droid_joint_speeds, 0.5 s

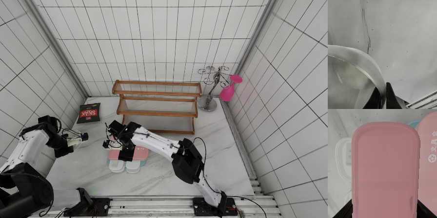R joints 61 128 117 -64 -8 -27, 227 137 98, 1 29 -96, 100 -4 0, 72. L joints 28 83 63 -63 0 88, 238 434 109, 12 7 -99, -86 -49 -14, 9. Camera -56 -59 791, 65 0 -76, -1 -100 0

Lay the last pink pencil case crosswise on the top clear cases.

[0.00, -0.01, -0.01, 0.01, 0.01, 0.00, 0.67, 0.00, 0.00, 0.00, 0.00, 0.00, 0.00, 1.00]
